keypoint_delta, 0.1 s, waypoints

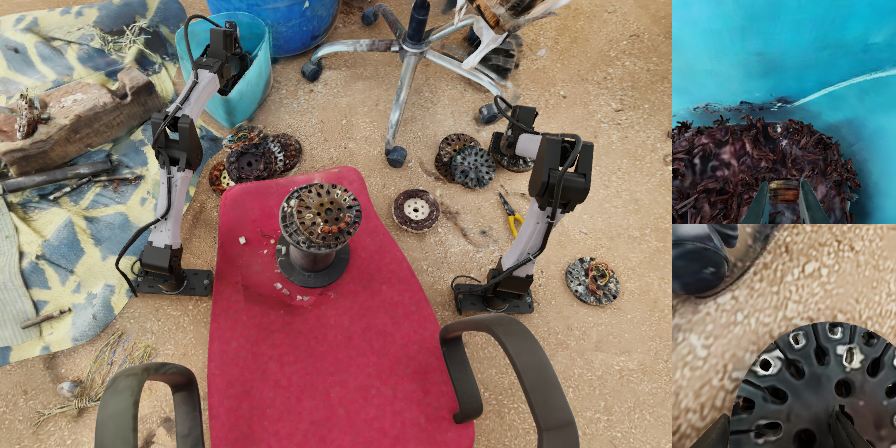R 533 1010 752, 27 79 56, 95 -11 -31, 60. L -305 914 1006, 5 60 80, 100 2 -8, 18. Camera 1043, 0 90 43, 100 0 0

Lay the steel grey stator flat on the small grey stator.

R499504499534498485460508509 L493503501484498502520500499
